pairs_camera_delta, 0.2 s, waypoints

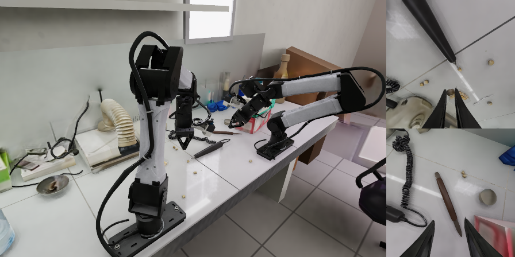R 183 -23 998, -54 52 66, 47 -46 75, 49. L -35 65 831, -2 89 46, 13 46 -88, 13. Camera 519, 2 -88 -48

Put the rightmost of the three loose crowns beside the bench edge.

R: rotation rx=-0.1 ry=+0.0 rz=-0.1 grip=-1 | L: position x=+19 y=+9 z=-29 rotation rx=+1.9 ry=-9.7 rz=-4.8 grip=-13
